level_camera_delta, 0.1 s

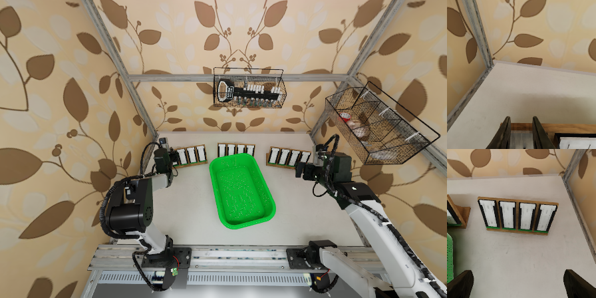R 370 564 362, 7 63 78, 100 0 -9, 94. L -310 649 533, -20 29 94, 98 0 21, 24. Camera 792, -1 77 63, 100 1 0

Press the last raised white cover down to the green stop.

R500500500500500500501 L502525493496500500499
